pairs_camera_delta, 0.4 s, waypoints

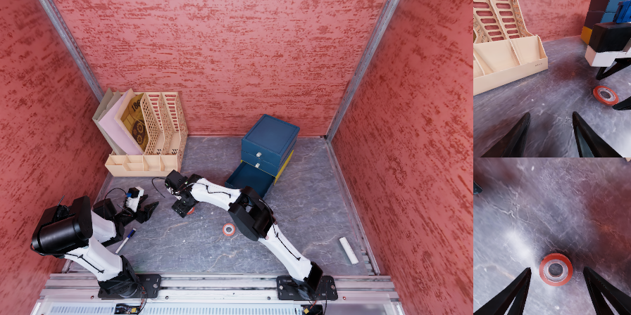R -216 208 931, -27 45 85, 56 -64 52, 74. L -369 185 919, 50 -38 77, 85 40 -35, 59. Camera 881, 0 -64 -77

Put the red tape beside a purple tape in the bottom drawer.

R: position x=+3 y=+12 z=+10 rotation rx=-1.3 ry=+1.3 rz=-1.1 grip=+1 | L: position x=+0 y=+0 z=+0 grip=+1
